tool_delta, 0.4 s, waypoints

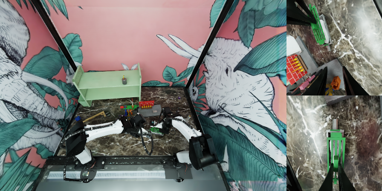R 157 833 323, -25 97 4, 18 1 98, 9. L 1 799 302, 37 91 19, -43 35 -83, 35. Camera 891, 2 77 63, 100 -2 0

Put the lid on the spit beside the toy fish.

R499500510500499499491 L500500500500500500501
